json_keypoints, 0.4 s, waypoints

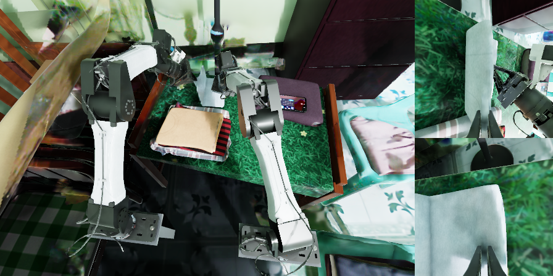R 614 -20 19, 53 19 -82, -9 -96 -28, 9. L 568 93 119, 34 -57 -75, 7 -78 62, 9. Camera -17 -60 686, 48 10 -87, 11 -99 -5
{"right": {"points": [549.8, -43.5, 118.2, 614.8, -6.4, 23.3, 612.4, -33.8, 15.3]}, "left": {"points": [526.7, 160.8, 209.5, 568.7, 81.6, 128.4, 566.8, 104.2, 110.5]}}

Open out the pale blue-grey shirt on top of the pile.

{"right": {"points": [548.9, -44.7, 110.5, 612.1, -13.4, 12.9, 610.1, -32.5, 7.5]}, "left": {"points": [527.2, 160.6, 209.4, 569.2, 84.7, 125.9, 567.9, 100.3, 113.5]}}
